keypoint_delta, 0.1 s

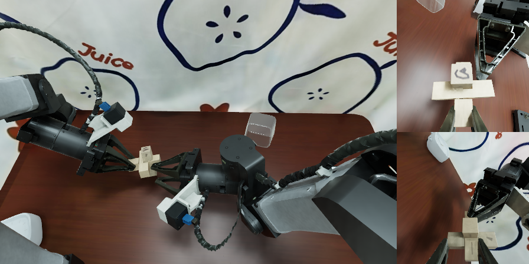R -98 448 177, -97 19 16, -9 -88 47, 37. L -164 447 202, 81 57 -14, 15 -43 -89, 19. Camera 552, -3 85 53, 100 4 0

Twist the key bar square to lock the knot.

R530485497502500514502506505 L500500500497509516503492482
